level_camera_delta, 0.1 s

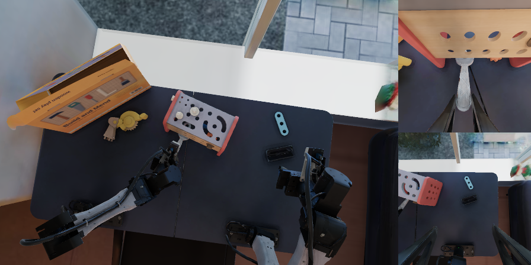R 288 826 -31, 6 87 48, 99 1 -14, 92. L -104 1061 24, 28 75 59, 90 0 -43, 24. Camera 1144, 0 99 10, 100 0 0

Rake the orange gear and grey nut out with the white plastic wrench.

R500500500 L505509508498501503476
